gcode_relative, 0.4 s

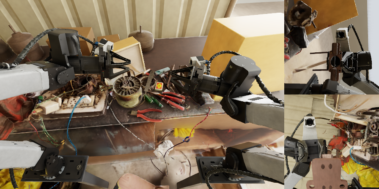R 249 -107 227, 36 93 -5, 8 -9 -99, 31. L 276 53 253, 20 -96 -18, -13 -21 97, 35. Camera -85 -5 552, 62 1 -79, 1 -100 -1

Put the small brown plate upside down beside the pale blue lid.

T1 G91 G1 X-5.0 Y-81.7 Z-10.2 A-14.8 B7.9 C-12.7 S0.0
T2 G91 G1 X-0.9 Y11.2 Z8.0 A-0.1 B-0.3 C2.6 S35.3
